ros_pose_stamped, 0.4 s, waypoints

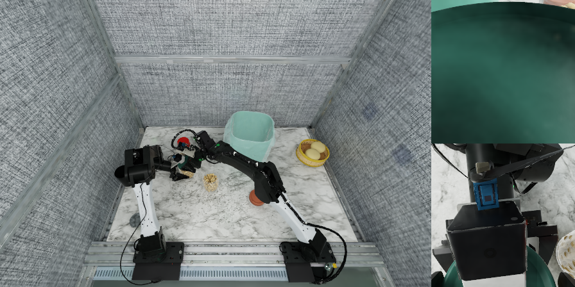R 387 229 119, 8 77 -63, 99 -11 -1, 89. L 388 227 38, 1 -93 -36, -100 -1 -1, 84. Camera -121 71 876, 64 0 -77, 0 -100 0
right_pose: {position: {x: 0.3868, y: 0.2293, z: 0.1187}, orientation: {x: -0.673, y: -0.601, z: -0.317, w: 0.292}}
right_gripper: {position: 0.0894}
left_pose: {position: {x: 0.3884, y: 0.2270, z: 0.0380}, orientation: {x: 0.583, y: -0.585, z: 0.404, w: 0.394}}
left_gripper: {position: 0.0841}

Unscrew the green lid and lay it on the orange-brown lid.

right_pose: {position: {x: 0.3941, y: 0.2228, z: 0.1319}, orientation: {x: -0.682, y: -0.594, z: -0.319, w: 0.284}}
right_gripper: {position: 0.0601}
left_pose: {position: {x: 0.3950, y: 0.2351, z: 0.0561}, orientation: {x: 0.596, y: -0.555, z: 0.425, w: 0.396}}
left_gripper: {position: 0.0936}
